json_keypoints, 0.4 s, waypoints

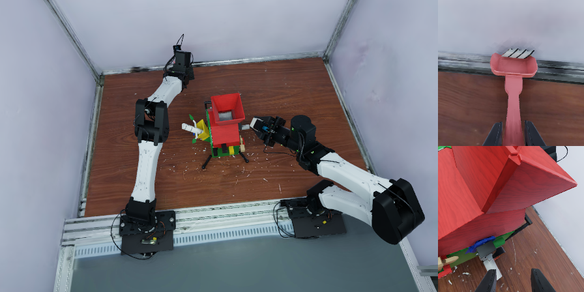R 269 -112 184, 70 66 -27, 68 -50 54, 29. L 658 159 71, 79 10 -61, 11 -99 -2, 18. Camera -199 45 936, 46 -2 -89, -9 -100 -2
{"right": {"points": [185.7, -191.1, 216.6, 252.7, -99.3, 170.8, 286.3, -123.8, 197.4]}, "left": {"points": [563.5, 147.1, 143.8, 660.2, 139.8, 70.6, 656.0, 178.0, 71.4]}}

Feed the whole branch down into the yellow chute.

{"right": {"points": [185.7, -191.1, 216.7, 252.8, -99.4, 170.9, 286.1, -123.7, 197.2]}, "left": {"points": [557.0, 154.8, 133.3, 657.8, 150.7, 67.5, 656.5, 170.6, 67.3]}}
